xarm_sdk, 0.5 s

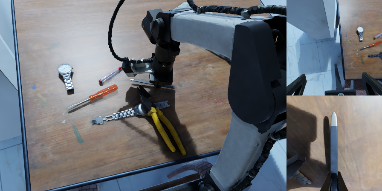R 345 -196 16, -7 -7 -100, 93 -36 -4, 11. L 273 268 310, 47 -1 -88, -1 -100 0, 93. Camera 65 21 568, 40 -25 -88, -26 -95 15
right.set_servo_cartesian([345.5, -195.8, 16.3, -177.8, 5.0, 69.2])
right.set_gripper_position(99)
left.set_servo_cartesian([273.4, 267.8, 309.8, -180.0, -28.1, -0.7])
left.set_gripper_position(850)

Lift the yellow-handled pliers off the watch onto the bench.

right.set_servo_cartesian([350.1, -199.7, 15.2, -179.4, 5.8, 69.0])
right.set_gripper_position(294)
